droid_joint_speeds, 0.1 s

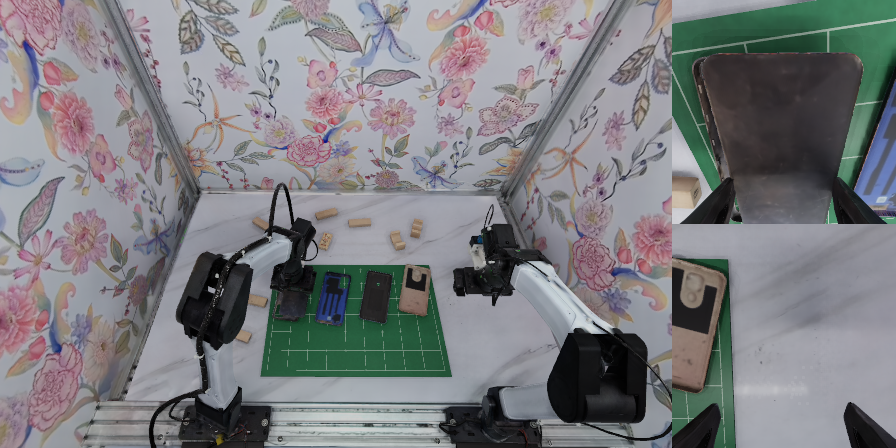R joints 0 81 57 -49 1 0, 299 -304 108, 30 -1 -95, 1 -100 1, 86. L joints -23 110 75 -54 1 -15, 325 168 39, 2 -2 -100, -12 -99 2, 71. Camera -140 57 897, 64 0 -77, 0 -100 0

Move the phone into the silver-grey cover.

[0.00, 0.00, 0.00, 0.00, 0.00, 0.00, 0.09, 0.07, -0.01, -0.05, 0.00, -0.01, 0.11, 0.28]
